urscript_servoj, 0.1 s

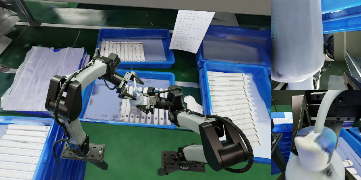R joints 22 78 23 37 -58 -17, 237 -3 198, 16 97 -16, 99 -15 3, 69. L joints -17 101 77 -64 72 -86, 260 1 246, -28 -91 -30, 94 -32 9, 88. Camera -130 -13 874, 53 3 -85, 9 -100 2
servoj([0.3769, 1.3693, 0.4035, 0.6521, -1.0091, -0.3038]) # right
rq_move(66) # right
servoj([-0.3031, 1.7634, 1.3434, -1.1254, 1.2623, -1.4981]) # left
rq_move(13) # left

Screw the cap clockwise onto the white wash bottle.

servoj([0.4892, 1.3199, 0.3009, 0.8639, -0.5720, -0.1823]) # right
rq_move(176) # right
servoj([-0.3074, 1.7564, 1.3498, -1.1373, 1.2859, -1.4842]) # left
rq_move(14) # left
